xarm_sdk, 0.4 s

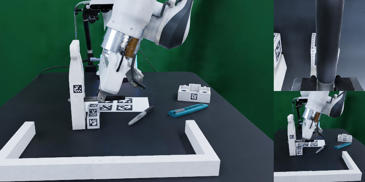R 458 -54 84, 3 -36 -93, 100 7 0, 12. Camera 1059 -27 279, -95 9 -30, 10 100 1
arm.set_servo_cartesian([458.1, -53.7, 83.6, 179.8, 20.9, 94.1])
arm.set_gripper_position(126)

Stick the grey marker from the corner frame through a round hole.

arm.set_servo_cartesian([459.5, -67.9, 83.8, 179.9, 20.2, 94.3])
arm.set_gripper_position(104)
